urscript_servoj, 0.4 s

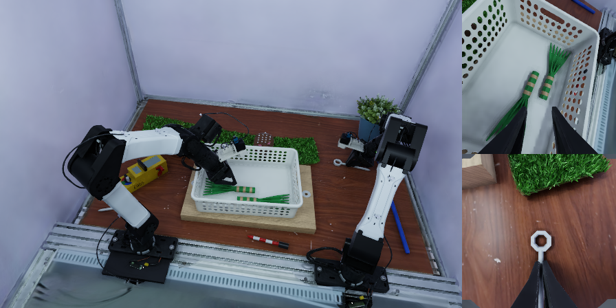R joints -17 138 109 -66 -31 -98, 446 -352 14, 8 52 -85, 98 -17 -1, 8. L joints -34 75 47 -32 28 19, 206 70 123, 10 -64 -76, -88 -41 22, 40. Camera -440 -13 882, 70 9 -71, 15 -99 1
servoj([-0.3011, 2.4168, 1.9034, -1.1456, -0.5457, -1.7105]) # right
rq_move(234) # right
servoj([-0.5951, 1.3134, 0.8175, -0.5647, 0.4842, 0.3324]) # left
rq_move(147) # left

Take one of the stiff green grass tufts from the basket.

rq_move(255) # right
servoj([-0.6641, 1.4717, 0.7645, -0.2494, 0.6690, 0.5652]) # left
rq_move(145) # left
